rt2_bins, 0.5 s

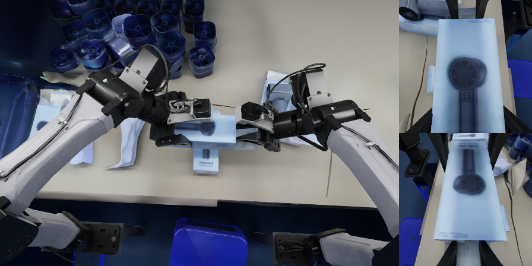R 265 -90 170, -2 82 -58, 100 1 -3, 29. L 266 35 186, -2 -59 -81, -100 0 2, 70. Camera 53 -4 802, 31 2 -95, 5 -100 0

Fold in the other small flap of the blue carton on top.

0 128 110 132 128 127 129 177 128 128 128 129 128 128 65
